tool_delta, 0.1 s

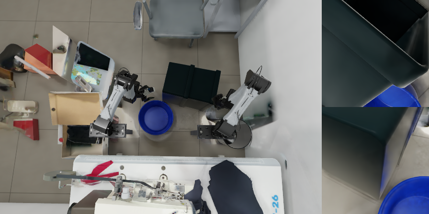R -72 1306 322, 77 61 19, 24 0 -97, 72. L 392 1227 250, -19 92 34, 34 38 -86, 26. Camera 1705, 0 99 16, 100 0 0

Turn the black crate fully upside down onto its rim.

R496506519502501497501 L513497492486512524490
